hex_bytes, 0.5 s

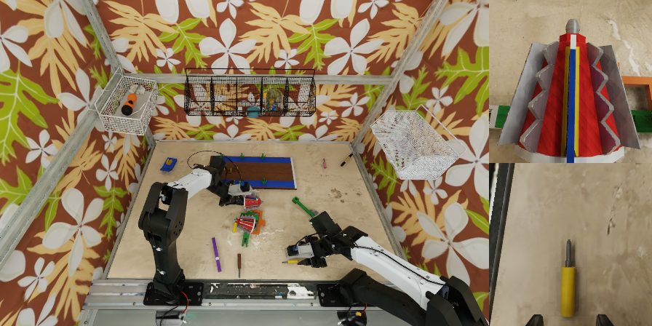R 211 831 220, -50 87 -4, -12 -2 99, 35. L -6 796 434, 71 69 -11, -14 -1 -99, 13. Camera 874, 1 78 63, 100 -1 0

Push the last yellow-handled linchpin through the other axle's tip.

7EA7FF8968017EF7FA9FE801801801800800800FFF
